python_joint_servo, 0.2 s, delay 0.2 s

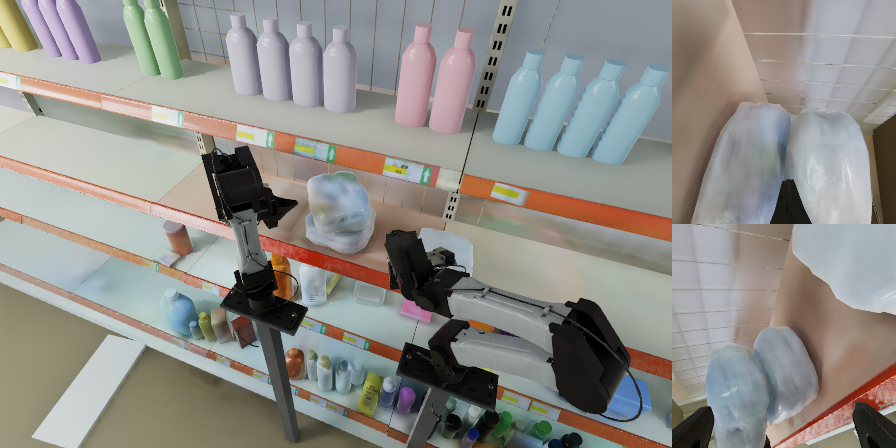R joints 65 42 16 -6 37 104, 196 -49 126, 83 37 -42, -34 -26 -90, 91. L joints 45 87 24 10 78 -40, 285 281 100, 78 -61 -17, 15 -8 99, 0. Camera -435 -141 811, 67 27 -69, 38 -93 0
right.servo_j([1.137, 0.727, 0.276, -0.096, 0.642, 1.819])
right.gripper.move(0.091)
left.servo_j([0.784, 1.516, 0.427, 0.171, 1.363, -0.690])
left.gripper.move(0.000)

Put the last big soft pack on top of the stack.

right.servo_j([0.942, 0.473, 0.222, -0.341, 0.567, 1.861])
